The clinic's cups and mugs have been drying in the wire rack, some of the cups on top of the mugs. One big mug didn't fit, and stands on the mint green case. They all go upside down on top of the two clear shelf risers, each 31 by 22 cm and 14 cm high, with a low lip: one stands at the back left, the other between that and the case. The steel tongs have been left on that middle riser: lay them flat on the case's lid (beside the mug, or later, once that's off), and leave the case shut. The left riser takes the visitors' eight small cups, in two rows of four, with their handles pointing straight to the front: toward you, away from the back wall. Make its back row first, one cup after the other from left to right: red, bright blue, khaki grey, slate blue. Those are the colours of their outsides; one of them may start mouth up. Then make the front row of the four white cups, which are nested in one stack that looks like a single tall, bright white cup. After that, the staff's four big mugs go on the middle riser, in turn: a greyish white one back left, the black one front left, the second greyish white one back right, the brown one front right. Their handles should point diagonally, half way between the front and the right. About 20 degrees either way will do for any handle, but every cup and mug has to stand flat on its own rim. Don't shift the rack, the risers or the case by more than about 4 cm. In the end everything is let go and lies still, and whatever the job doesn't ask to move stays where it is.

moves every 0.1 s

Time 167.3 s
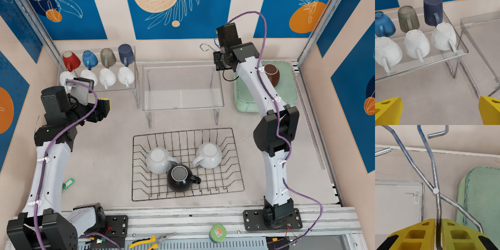C561 R540688427508576565600491499005 L424678376520550584597499477070

R592470499528566505495
R571485497524551503495
R551500497519538501495
R528521494509522500495
R514534492501510499495
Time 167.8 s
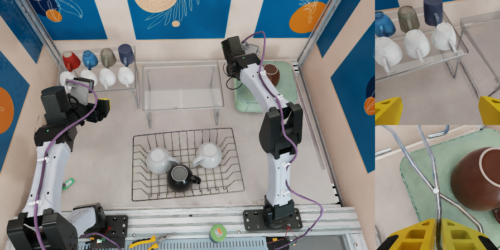C561 R559700423540572557588488454005 L424678376520550584597499477070

R509516497503506499495
R507499503507504500495
R505486508510504501495
R505485508510504501495
R506485507509504500495
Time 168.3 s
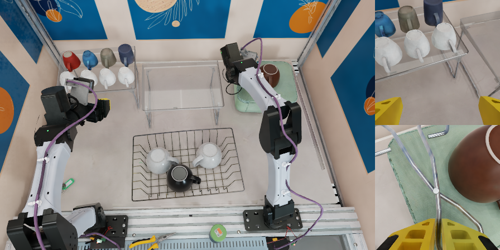C561 R560705421541574554587486453005 L424678376520550584597499477070

R506485507509504500495
R506486506508504500495
R506487504507503500495
R505488502505502500495
R504488501504501500495
